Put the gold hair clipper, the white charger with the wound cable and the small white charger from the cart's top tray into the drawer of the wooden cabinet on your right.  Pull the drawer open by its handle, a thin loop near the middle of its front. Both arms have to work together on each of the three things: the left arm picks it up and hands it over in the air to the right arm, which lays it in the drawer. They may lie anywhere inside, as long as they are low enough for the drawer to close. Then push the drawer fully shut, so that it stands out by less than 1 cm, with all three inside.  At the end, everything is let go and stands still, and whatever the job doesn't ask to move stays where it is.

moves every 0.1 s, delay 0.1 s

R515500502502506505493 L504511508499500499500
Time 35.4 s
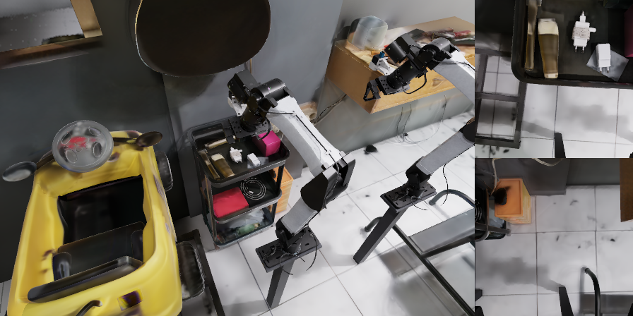C547 R626651470482589542592500539095 L502649415479588542590501543095

R530500504503512509493 L507523515497499499500
R527498503504511509500 L507521513
R526492504507511512493 L505521515498498499491
R526493507508512514493 L504522518499496499491
R520497508505510511500 L503519515499497499495
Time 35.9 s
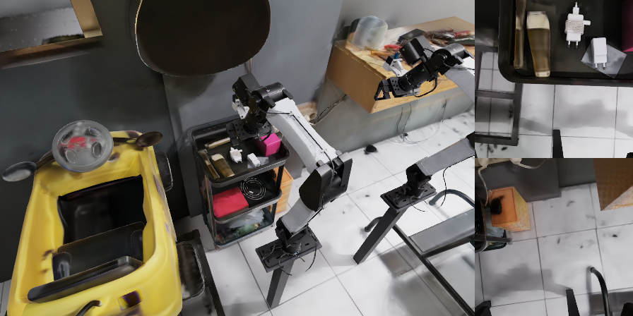C547 R639652470481586547597509522082 L506658420481590539591501542087

R522494508507510512493 L505523518498497498495
R523493509508510514493 L504524520498496499495
R520496508506508511500 L504520516498497499500
R521493507508508512493 L505524517498497499495
R522492509509508513493 L504525519498496499495
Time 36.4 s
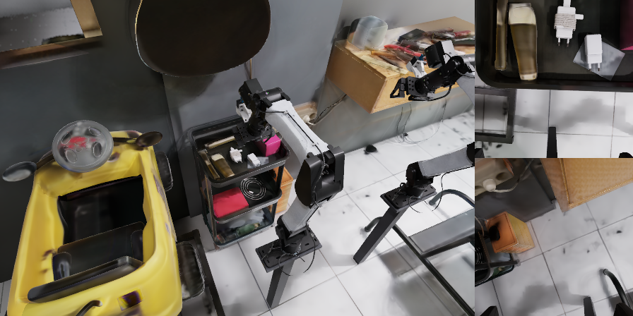C547 R650652471480581555598521505073 L509667426483592535591500542080

R520495509507507511500 L504520515499497499500
R520493510508506511495 L505523517498497499495
R521492513509506512495 L505525518498496499495
R519494511508506510500 L505521515498497499500
R520493513509506510495 L505525516497497499495
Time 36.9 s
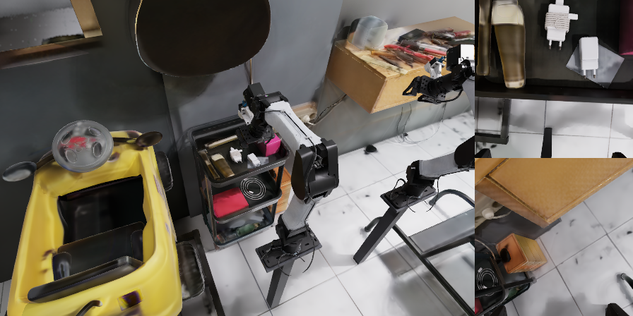C547 R665654474482576562592535484065 L512677433485594532591500542074

R522492516510507511495 L505526517497496499495
R522492515509507509500 L505521514498497499500
R523493518509507510500 L506524515497497499495
R525493521510507511500 L506525516497497499495
R523494519509507510500 L506522514497497499500
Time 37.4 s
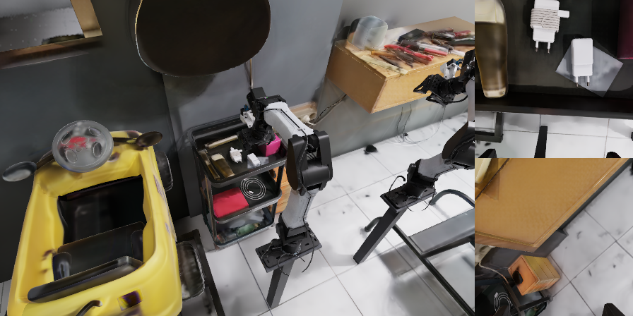C547 R675653478482569570584547474061 L515685439486595529590500544065

R525494522509508510500 L506526514497497499495
R527493524509510511500 L506527514497497499495
R525493522508509510500 L506524513497497499500
R529494524508511510494 L507526514496497499495
R531493525509512511494 L507527515496497499495
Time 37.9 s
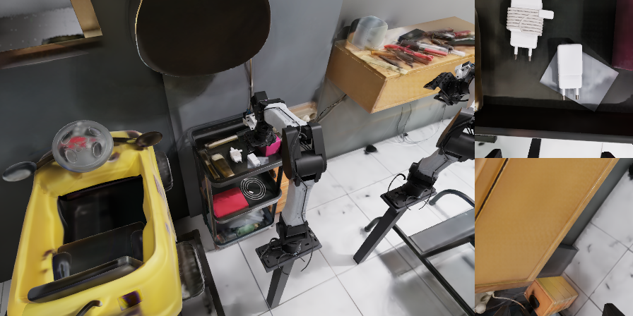C547 R686654484485564575573559465058 L518695445488596525589500545059

R529493522509511509500 L506523513497498499500
R532494524509512510500 L505522513497498499500
R534493525509512511500 L504520513498497499500
R530492523509511509500 L503517511
R533493523509512510500 L502516509
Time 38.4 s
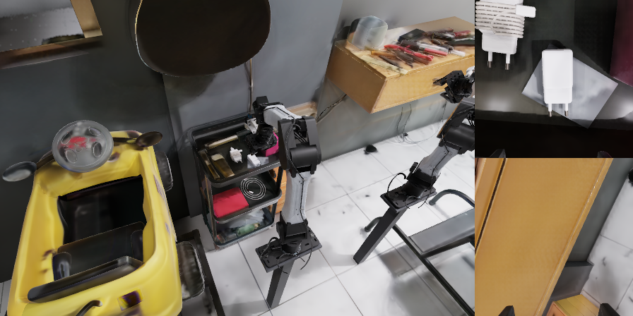C547 R700656492491559581557570456055 L520705450489597521589500546057

R534490524509513510500 L501513508
R532491522508512509500 L501511505
R533491523508512509500 L501515502
R533486523509512507500 L500516499497499500500
R534483522510512506500 L500517498497499500500
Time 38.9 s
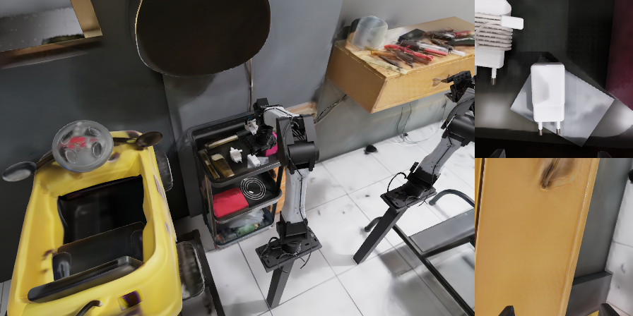C547 R710659498496555583538578450055 L520708453489597523589499546057

R526481517509509503500 L500513497497499500500
R524481515508508502494 L500512497497499500500
R522481513508508501494 L500511497
R523483514507508500500 L500512497497499500500
R521486512506507500500 L500511496497499500500
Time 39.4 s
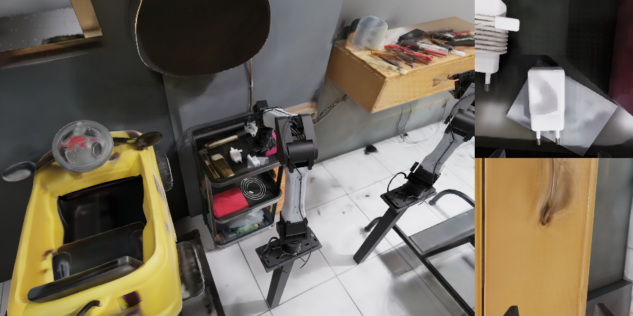C547 R717658503501551586527583450050 L520710454489597523589499546057

R519486511506506500500 L500511495497499500500
R518484510506505499500 L500510495497499500500
R518484509506505499500 L500510495497499500500
R518484509506505498500 L500510495497499500500
R517485509505505498500 L500510495496499500500
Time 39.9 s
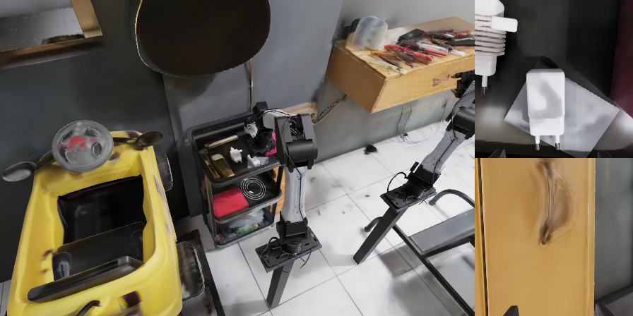C547 R721659505504550587520584450050 L520711454489597524589499546057

R514485507505504498500 L500509495496499500500
R511485506505503497500 L500508495496499500500
R509485505504502496500 L500506495497499500500
R509486505504501496500 L500506495
R508486504504501496500 L500505496
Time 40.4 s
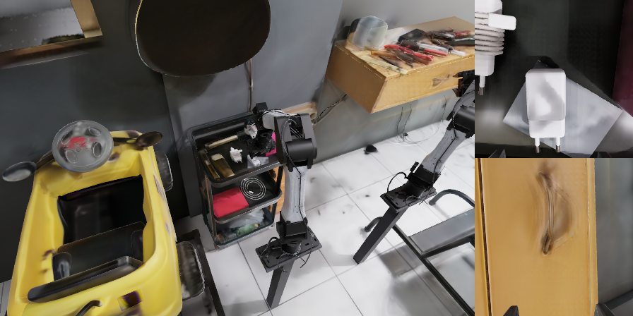C547 R723659506505549587518585450050 L520712454489597523589499546057

R508486504504501496500 L500505496
R506488504503501496500 L500503496
R505492503502500497500 L501501497
R503496501 L501501497
R501500500 L501501498
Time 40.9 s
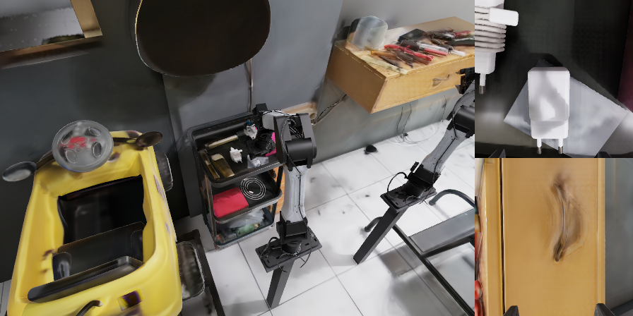C547 R725655507508546588520586453050 L520714453489597521588500547057

hold
hold
hold
hold
hold
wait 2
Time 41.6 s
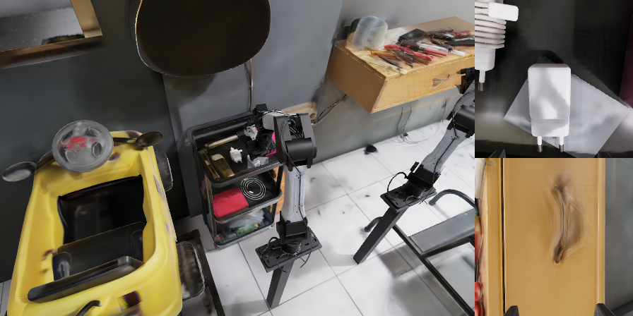C547 R725655507508546588521586453050 L520714452489597520588500547057

hold
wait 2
R506510509506501503500 L499502501
R513520519512502506500 L499505501
R513522518511502506500 L499506501
R516524522513503508500 L498507502
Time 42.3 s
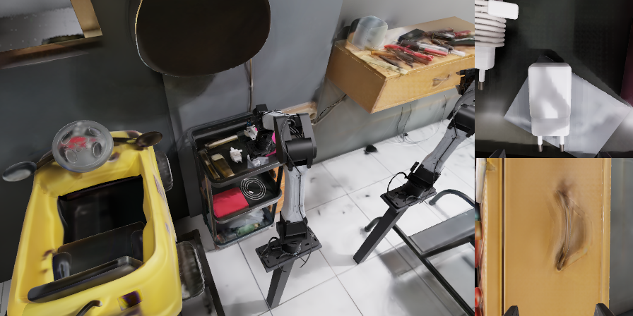C547 R727661510507542591518589458050 L520715452489597520588501547057

R518516525518503507500 L498509504
R515508520517503504500 L498507505
R513510522515502504500 L497508505
R511505524515502504500 L497508505
R507503529512502502500 L496510505
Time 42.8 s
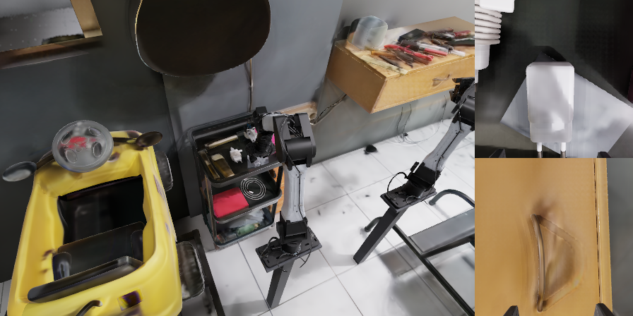C547 R734668519508528596510595471050 L520717452489598519588501547057

R501506529508501502500 L496511505
R496502521505501502500 L496508506
R496496521505501500492 L496507506
R499492520504502499492 L496506505
R500493521504502499495 L496507505
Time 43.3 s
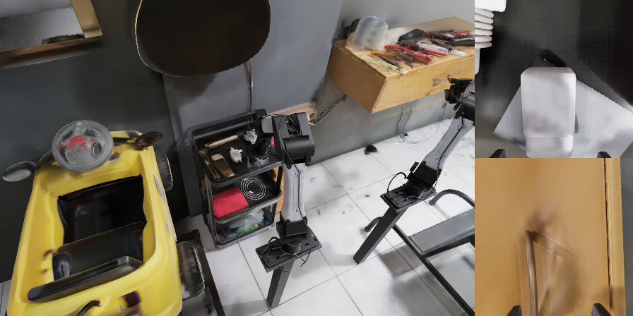C547 R734672526507523597508597476043 L520720453489597519588501547057

R499496516 L497505504
R499498513502502501489 L497505504
R499498512501502501490 L497504504
R499497513501502500495 L497505503
R498498514 L497505503
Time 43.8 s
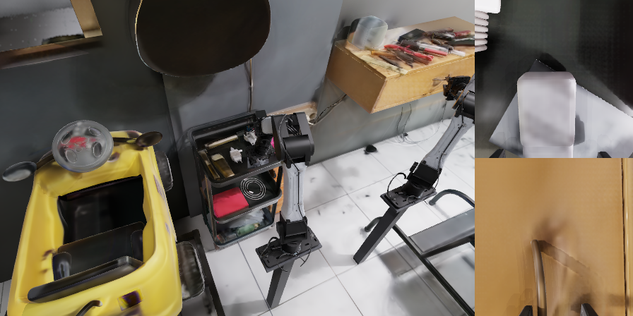C547 R734672531507522597509597477032 L520722453489597520588501547057

R498499513 L497505503
R498501513 L497505504
R499501510 L497504504
R499500507 L497503503
R499499505 L497502503
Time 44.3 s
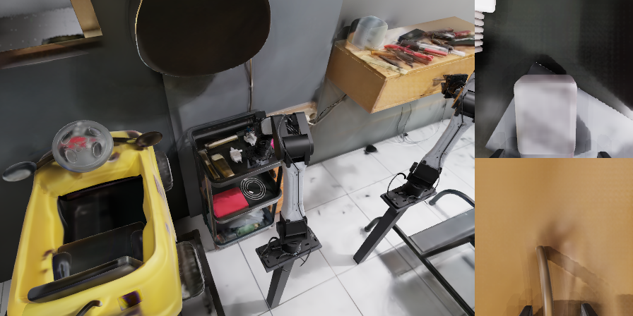C547 R733672534507522597510597477032 L520723453489597519588501547057

R499499505 L497501503
R498499505 L497501502
R498499505 L498501502
R498500504 L498500501
R498499503
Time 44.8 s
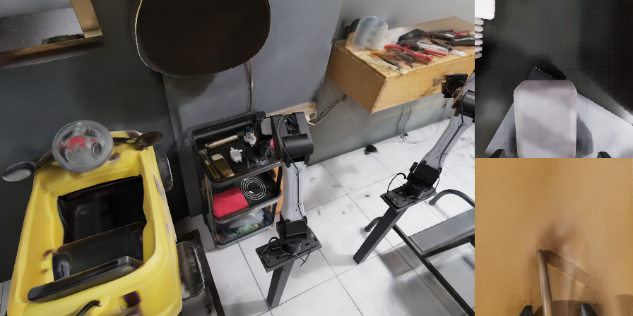C547 R734672534510522597508597477032 L519723454489597520588501547057

R497499503
R497499502
R497499502
R497499502
R497499502501498500467 L501500500500499500460
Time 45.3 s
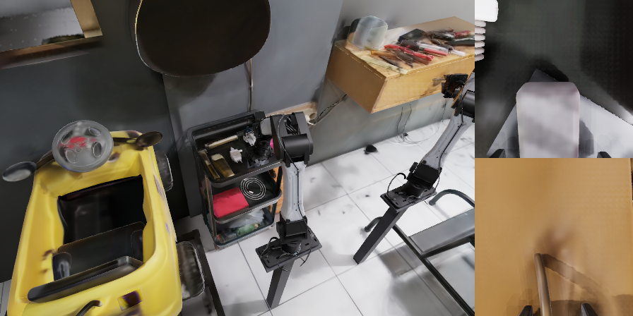C547 R734672534510522597508597477032 L519723454489597520588501547057

R497499502501498500467 L500500500500499500460
R497501500500499501488 L501500500500499500463
R498504499499499501495 L501500500500499500471
R498504499499499501495 L500500500500499500471
R498504499499499501495 L500500500500499500471
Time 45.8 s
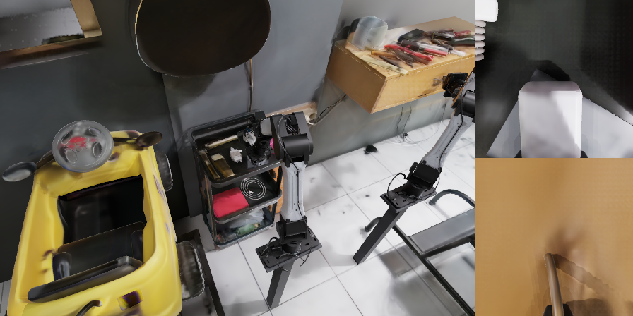C547 R734670535510521597509597479006 L519723454489597520588501547031

R498504499
R498504499
R498504499
R498504499
R498505499
R498504499
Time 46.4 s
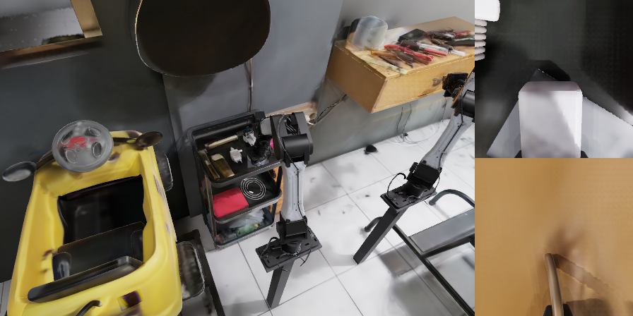C547 R734670535510521597509597479006 L519723454489597520588500548031

R498504499
R498504499
R503503490 L501486498
R508501482 L502473496
R514501469 L503460496501501498490
R517501457 L502448498504501496490
R519501453 L502447501506501496490
R523501447 L502446501507501492490
R524501445498501502495 L503448499507501489490
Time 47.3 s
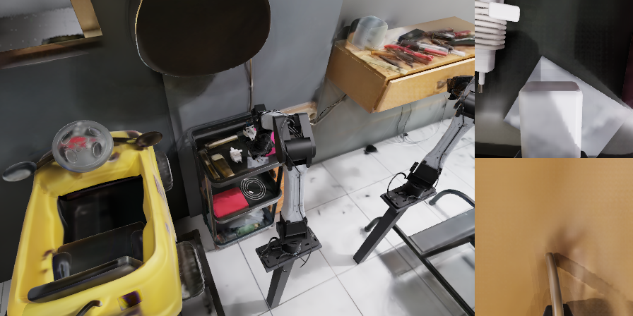C547 R737670527506519598510597480006 L519711453491597521588497548031

R524501446498502502495 L503449498507502488490
R526501443498503502495 L505460498506503491490
R527501442498504502495 L507472499504504494490
R526500444498504501495 L507482499503504496490
R527500443498505501495 L505485500503503498490
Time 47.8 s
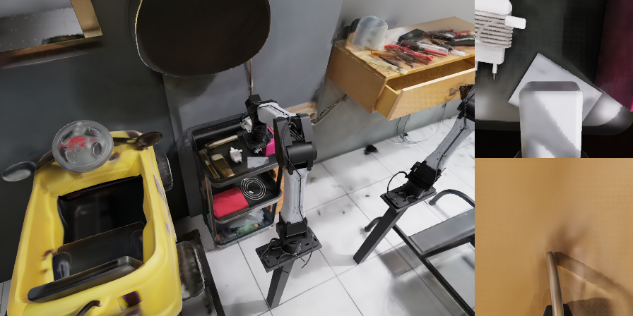C547 R744670512503519598510598481006 L520702452500597523586488549031

R528500443498506501495 L503485502504503499490
R528500445498506501495 L502485503504502499490
R523500455498507501495 L501485503504502499490
R522500459498507501495 L500487503504501500490
R521500463497508501495 L500493501
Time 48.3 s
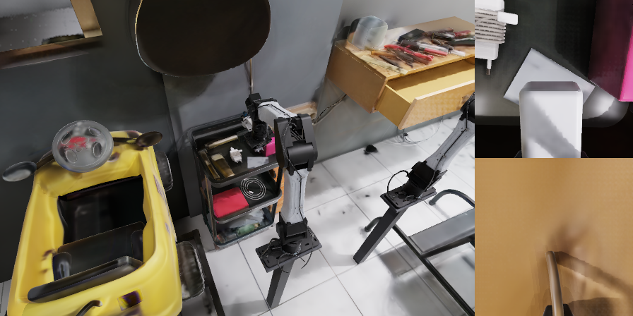C547 R749670500501518598510598482006 L520699453502597526587485547031

R520500464497508501495
R520500466497508501495 L500502500
R519500468497508501495 L499503500
R518500471497508501495 L500503500
R517499472497508501495 L500503500
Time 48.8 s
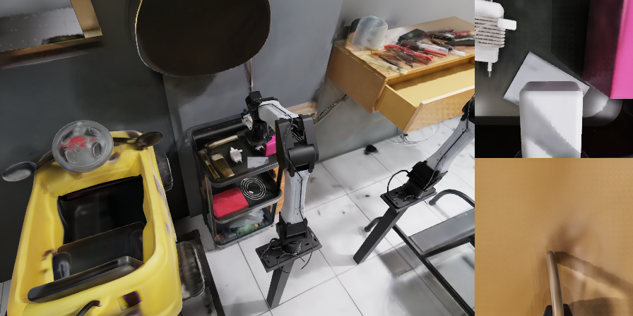C547 R752670494501518598510598482006 L520698453502596527587485546031

R517499473497508501495 L500503500
R517499473498508501495 L500503500
R517499474498508501495 L500503500
R516499477498508501495 L500503500
R515499479498508501495 L500503500
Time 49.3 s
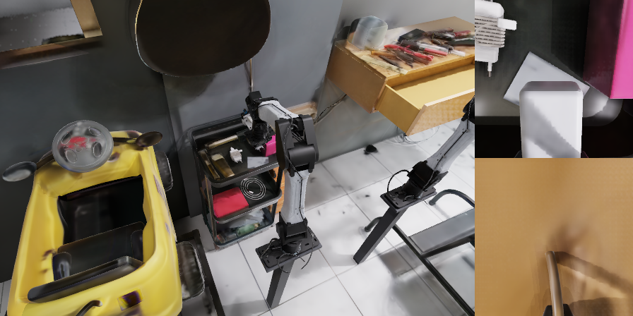C547 R753670491501518598510598482006 L520698453502596527587485546031

R514499480498508501495 L500503500
R514499481498508501495 L499502500
R514499481498508501495 L500503499
R514499481498508501495 L500503499
R513499482498507501495 L500502499
R511499487497507501495 L500502499
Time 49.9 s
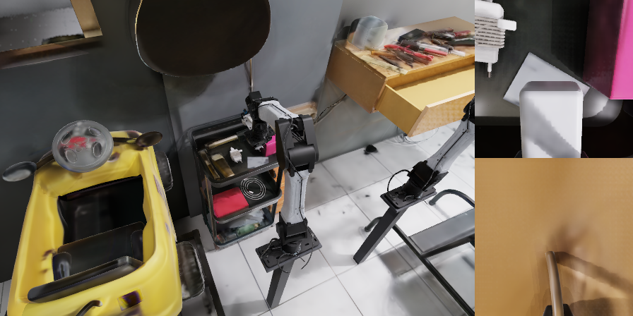C547 R754670488502518598509598482006 L520698453502596527587485546031

R508499492498506501495
R506499498498505500495
R504499501499503500494
R504499501499503500495
R504499501
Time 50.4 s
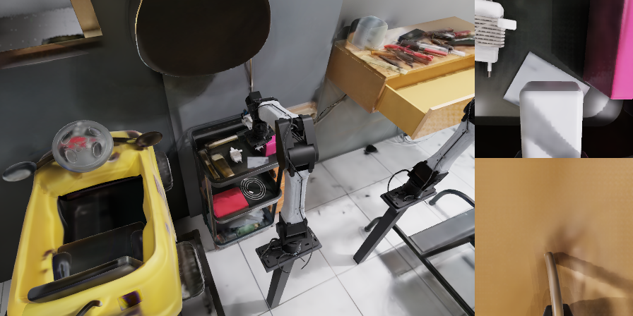C547 R755670486505519598508598480006 L520698453502596527587485546030

R504499501499503500524
R504499501499503500524
R500499502500500499517
R487498508502492499500
R483497509503490499500
R483497508503490499500
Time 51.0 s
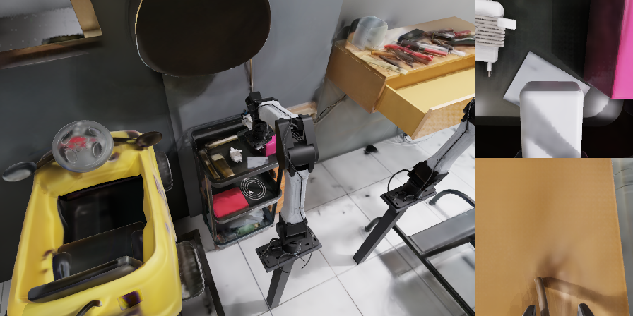C547 R761671483517524596504597475028 L520699453502596527587485546030

R484497504503490499500
R485496500503491499500
R484491486502495500500
R483486473501498502500
R476477471499503504500
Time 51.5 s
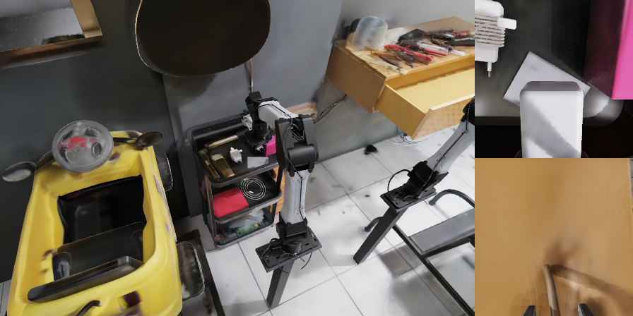C547 R758667482512522597508597477028 L520699453502596527587485546030

R471474475497507506500
R466477482496509509500
R476492489496507511500
R478497490495508514500 L502497500501500498490
R477500491495509516500 L504495501501500497490
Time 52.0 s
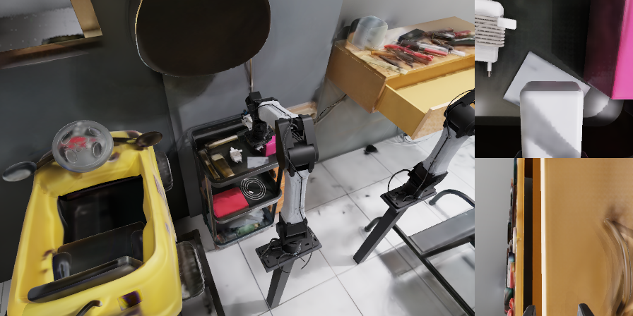C547 R749652474523523595507597475028 L520699453502596527587485546030

R472492490494511516500 L506493501502501496490
R476491492496508511500 L505492501502500496490
R473491493496505511500 L508487502503500493490
R472493494496503511500 L511482503505501491490
R466491494496502511500 L513477504506501489490
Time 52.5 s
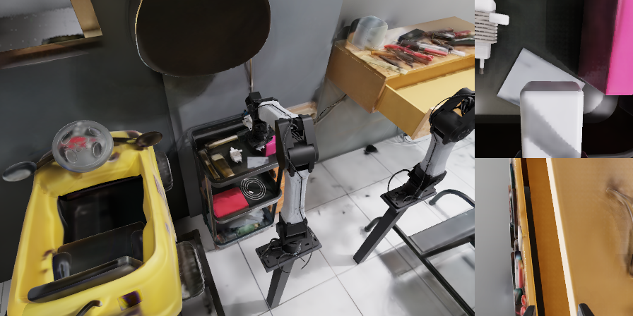C547 R740645471530530591496595470028 L522698452507596527587481546030

R459489495497498509507 L517469507508501487490
R455491497498494508507 L520462509510501485490
R454497498498492509500 L522458509511501484490
R452502501499488508506 L524457507511501483490
R449503502499484507505 L524455506512500483490
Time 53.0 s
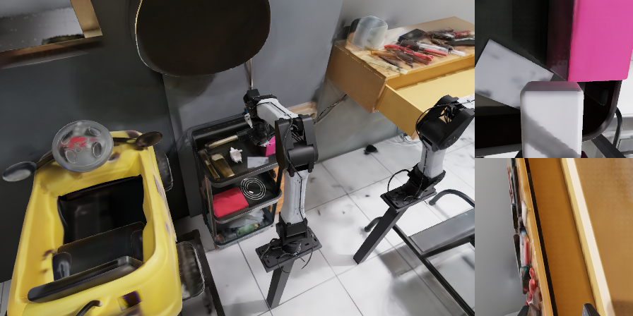C547 R724639469526533591493594468037 L528693454523592532582465544030

R447502503500481505500 L525454506512501482490
R459502503500484504500 L520459505511501486490
R458501503501484504505 L520460506511501486490
R455500503501483504505 L522460506511501485490
R449498503501481503500 L525457507512501483490
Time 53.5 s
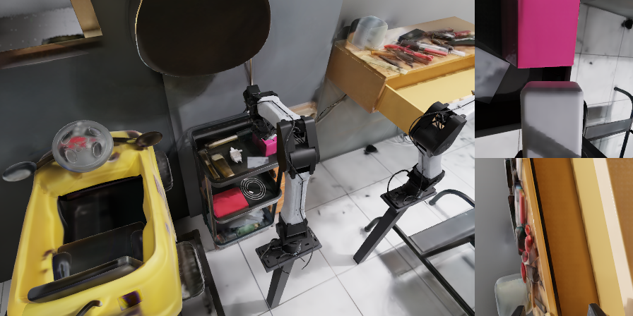C547 R708638470509534594497594466044 L535685456538585538575448541030

R458498502502484503500 L521460507512501486490
R458498502502484503506 L522459508513501486490
R456499502501483504506 L523459509514501485490
R450499502501481504500 L527459509514502483490
R461499501501485504500 L523465506512502486490
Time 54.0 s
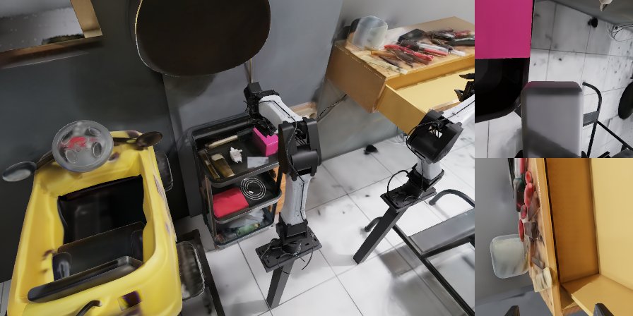C547 R693636470494533594504594467049 L540679458549575544565435539030

R460499500501485504500 L525467506512502485490
R458499501501484505500 L529467506512503484490
R452499502501482505500 L533465507514503482490
R466501501501487506500 L527467506513503486490
R467504501500487507507 L527465507513503486490
